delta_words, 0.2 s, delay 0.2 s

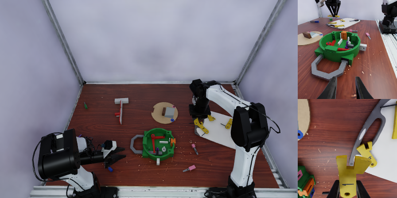R 246 760 514, 0 100 2, 100 0 -2, 23. L -141 781 331, 94 24 24, 25 -1 -97, 32. Camera 862, -1 75 66, 100 2 0

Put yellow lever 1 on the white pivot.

R left 57 up 19 near 19 tipaway 2 cw 2 tipleft 1 close 23 L right 0 close 1
